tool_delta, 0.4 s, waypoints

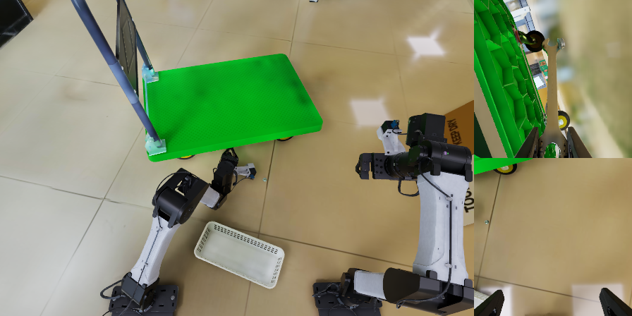R 390 624 384, -2 89 45, 100 3 -1, 95. L -21 881 621, 11 16 98, -28 95 -12, 30. Camera 931, 1 83 56, 100 -1 0

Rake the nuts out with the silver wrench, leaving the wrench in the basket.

R500500500 L512491488507526506470
